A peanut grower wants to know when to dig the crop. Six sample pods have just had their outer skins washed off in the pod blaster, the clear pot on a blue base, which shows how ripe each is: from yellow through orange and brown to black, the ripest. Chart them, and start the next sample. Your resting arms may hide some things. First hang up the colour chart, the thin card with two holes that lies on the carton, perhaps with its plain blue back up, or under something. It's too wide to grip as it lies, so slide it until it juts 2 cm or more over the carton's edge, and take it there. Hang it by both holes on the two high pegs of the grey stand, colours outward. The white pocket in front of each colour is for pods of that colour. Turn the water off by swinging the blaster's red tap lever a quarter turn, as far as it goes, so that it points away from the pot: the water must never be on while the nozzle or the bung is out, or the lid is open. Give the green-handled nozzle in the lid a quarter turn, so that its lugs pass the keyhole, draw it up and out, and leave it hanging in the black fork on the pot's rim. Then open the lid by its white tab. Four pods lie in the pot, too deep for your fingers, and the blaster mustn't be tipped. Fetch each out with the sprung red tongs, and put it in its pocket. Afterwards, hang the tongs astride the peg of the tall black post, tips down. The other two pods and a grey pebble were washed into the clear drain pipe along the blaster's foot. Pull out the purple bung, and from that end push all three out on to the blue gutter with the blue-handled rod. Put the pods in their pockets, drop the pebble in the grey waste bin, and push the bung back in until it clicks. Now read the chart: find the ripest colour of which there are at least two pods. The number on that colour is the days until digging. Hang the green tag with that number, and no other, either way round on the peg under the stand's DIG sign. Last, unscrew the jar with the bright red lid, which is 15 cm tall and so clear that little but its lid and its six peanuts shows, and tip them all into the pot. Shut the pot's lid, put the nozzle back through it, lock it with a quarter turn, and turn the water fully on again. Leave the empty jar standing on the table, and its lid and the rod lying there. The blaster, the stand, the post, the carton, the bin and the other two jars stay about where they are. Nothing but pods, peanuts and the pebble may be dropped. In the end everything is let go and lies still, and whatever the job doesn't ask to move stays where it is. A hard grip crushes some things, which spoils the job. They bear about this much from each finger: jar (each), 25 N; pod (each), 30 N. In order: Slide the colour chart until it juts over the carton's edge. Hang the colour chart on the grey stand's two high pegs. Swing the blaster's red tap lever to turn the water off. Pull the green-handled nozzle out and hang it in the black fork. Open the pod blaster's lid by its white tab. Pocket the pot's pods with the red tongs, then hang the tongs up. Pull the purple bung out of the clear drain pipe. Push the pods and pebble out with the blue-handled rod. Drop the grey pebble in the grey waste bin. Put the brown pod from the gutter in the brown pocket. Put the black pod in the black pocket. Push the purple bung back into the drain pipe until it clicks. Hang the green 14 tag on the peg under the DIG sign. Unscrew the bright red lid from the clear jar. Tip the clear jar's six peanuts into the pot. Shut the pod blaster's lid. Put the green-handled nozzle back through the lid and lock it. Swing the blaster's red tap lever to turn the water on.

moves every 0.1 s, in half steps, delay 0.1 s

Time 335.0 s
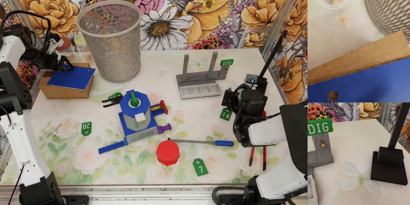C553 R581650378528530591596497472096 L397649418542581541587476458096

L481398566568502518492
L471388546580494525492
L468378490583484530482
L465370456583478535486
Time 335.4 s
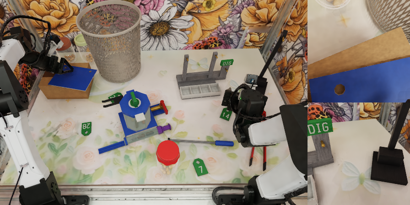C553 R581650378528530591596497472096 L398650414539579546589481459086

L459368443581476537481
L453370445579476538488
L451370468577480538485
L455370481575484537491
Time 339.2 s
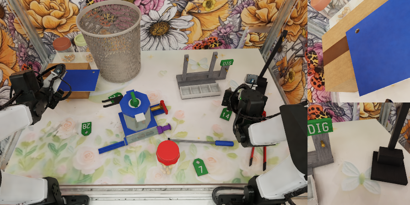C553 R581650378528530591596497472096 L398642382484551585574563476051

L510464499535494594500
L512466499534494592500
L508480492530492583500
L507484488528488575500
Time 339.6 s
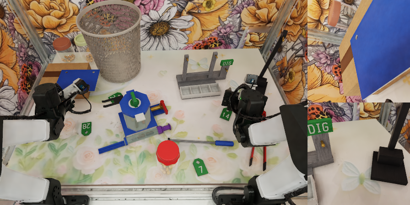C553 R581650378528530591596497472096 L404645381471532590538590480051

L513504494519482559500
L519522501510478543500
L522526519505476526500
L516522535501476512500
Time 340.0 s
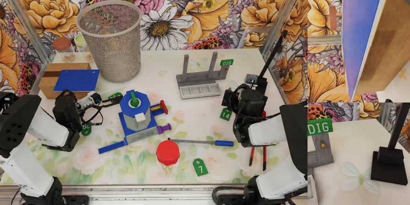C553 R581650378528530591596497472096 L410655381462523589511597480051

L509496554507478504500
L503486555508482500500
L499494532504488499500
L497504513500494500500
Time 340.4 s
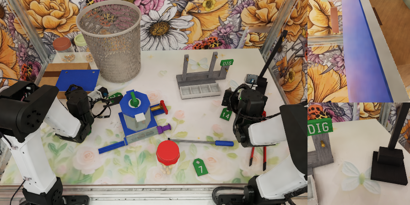C553 R581650378528530591596497472096 L413654390455518587509598484051

L498508499498496499492
L498506499498496499492
L498502499498496499484
L498498499500496500484
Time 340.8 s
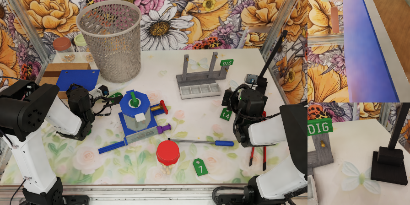C553 R581650378528530591596497472096 L413654390454519587509598483041

L498490501504496499484
L499484502506496498484
L499474502511496501484
L499462502516496504488
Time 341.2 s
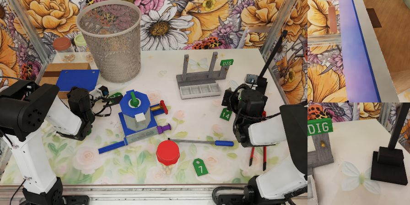C553 R581650378528530591596497472096 L412655390454520586508598482016

L499458502518498505491
L500460500516498506493
L499478498509498504500
L499496496
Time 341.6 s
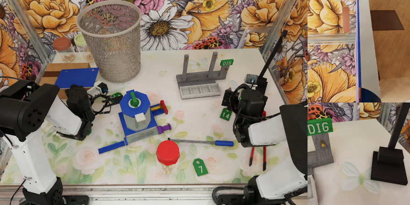C553 R581650378528530591596497472096 L412650391453513587507599489004

L508494500504504501500
L518492505504512499500
L514488513506534500498
L509486516506554500498
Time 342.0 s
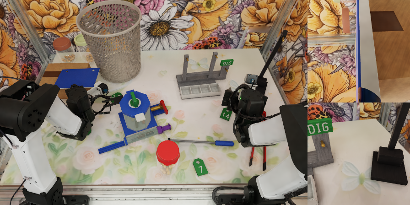C553 R581650378528530591596497472096 L413650391455513589505599488004

L489490512506570500498
L477492507502576501498
L473496499501574502498
L474500497498570501498
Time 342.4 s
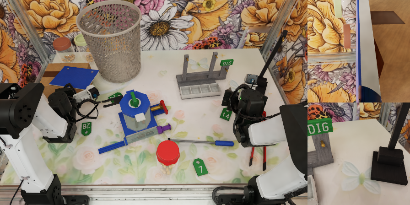C553 R581650378528530591596497472096 L406650393478512597503599488004

L474506497496556499509
L472512497494544500500
L480520502487526499514
L484528502484512500506
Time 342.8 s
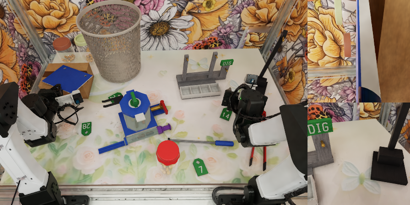C553 R581650378528530591596497472096 L396650392499513599501599487006

L497524503487506499521
L501512504496502501517
L504504505501502502532
L502506506501502502521
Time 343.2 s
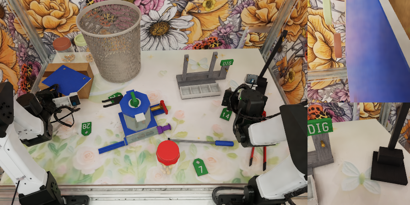C553 R581650378528530591596497472096 L395654392502519598501598481034

L489504505502494501511
L478500504502488501500
L473496493504464501500
L472492483506442500500
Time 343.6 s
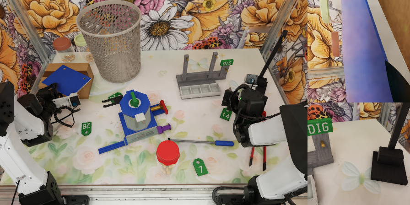C553 R581650378528530591596497472096 L393655392499519598501598481050

L490498465503426497500
L497502451501416498500
L499498451501414498500
L495490452504416501500
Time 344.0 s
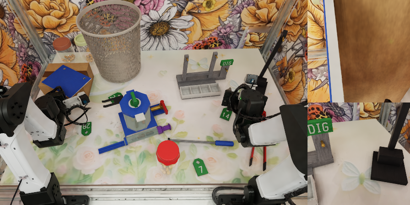C553 R581650378528530591596497472096 L398658389474522594505598479050

L495488462504424501500
L498490469504432501500
L506482490508450498500
L515482500508466498500
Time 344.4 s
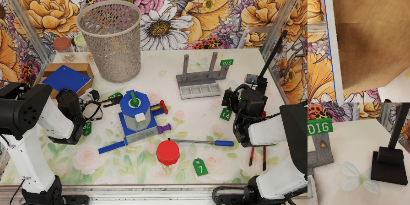C553 R581650378528530591596497472096 L403657386448520583509598482050

L504490499506478498500
L496498495502484499500
L490502493500488500500
L492504494500492500500
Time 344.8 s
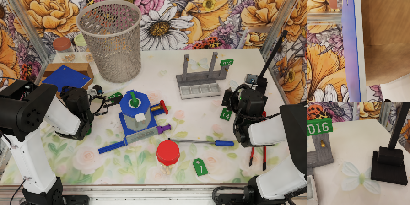C553 R581650378528530591596497472096 L405654387441518578511598485050

L495502497501494498500
L495500497
hold
hold
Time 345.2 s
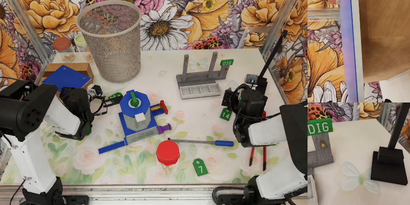C553 R581650378528530591596497472096 L404655386439519577512598485050

hold
hold
hold
hold
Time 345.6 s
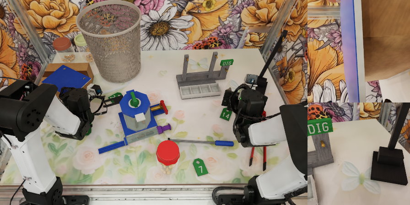C553 R581650378528530591596497472096 L404655386438519576512598486050

L501498502498500501492
L501498502498500501492
L500494500500500500484
L500490500501500502484
L500486500502500501484
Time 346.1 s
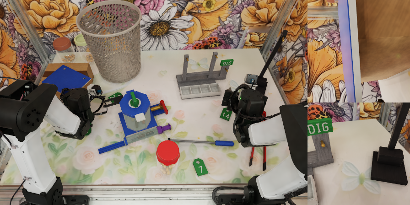C553 R581650378528530591596497472096 L404655386438519576512598485033

L500482500504500501484
L500472500509500504485
L501460502512500507489
L500458500513502509491
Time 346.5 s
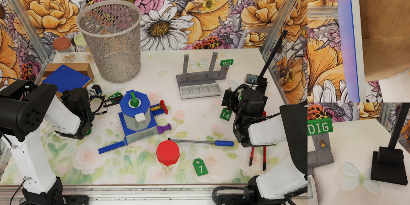C553 R581650378528530591596497472096 L404654386438518576512598486010

L501462498511502509493
L501486496502502508500
L503500495498504507500
L511496501501510504500
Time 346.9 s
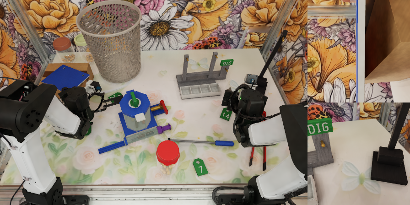C553 R581650378528530591596497472096 L404650387437512577509599491004

L519494509502516501500
L518492520505540503498
L514488527505560503498
L503492524505578503498
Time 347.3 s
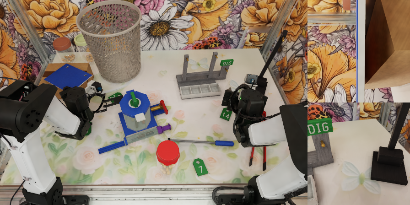C553 R581650378528530591596497472096 L405650388444512582508599491004

L496492522502586506498
L500496516499592504498
L506500513497594505498
L507504509497590503498
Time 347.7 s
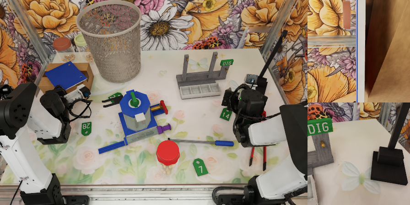C553 R581650378528530591596497472096 L396650391469512594506599489004

L505506505497586503498
L502510508497574503498
L494514508494562502498
L495522505490542503514
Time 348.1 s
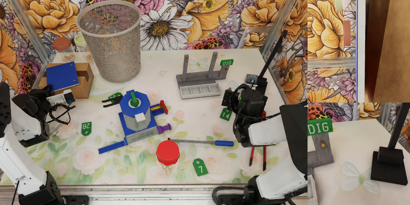C553 R581650378528530591596497472096 L388650392498513599503599487004

L499530502485526504506
L506532500487516504522
L506528498492510502516
L508522500497508503534
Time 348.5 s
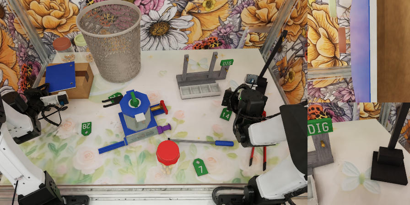C553 R581650378528530591596497472096 L385652393508517598501599483022

L508520498499506502523
L498508499501500504513
L488500501503494503500
L493494496505474505500
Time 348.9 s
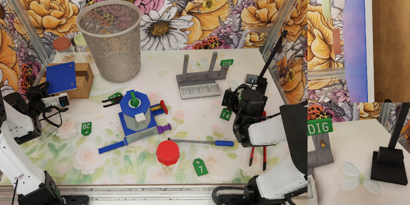C553 R581650378528530591596497472096 L386654393508519598501598481050

L499494490505454503500
L525500476504442499500
L539500468501434498500
L539490468504434501500
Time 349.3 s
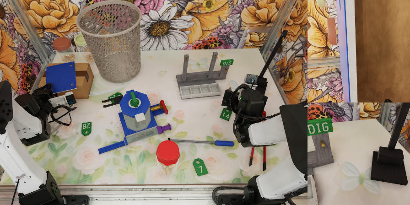C553 R581650378528530591596497472096 L390657392491521597504598479050

L534482474507434502500
L529482479507440502500
L528486482504448501500
L529486492504464501500
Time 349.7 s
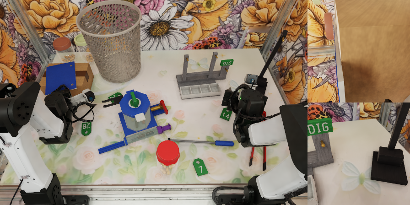C553 R581650378528530591596497472096 L402657391469521593507598480050

L535482505506478500500
L520484505506486498500
L504492501504490499500
L492500494500492500500
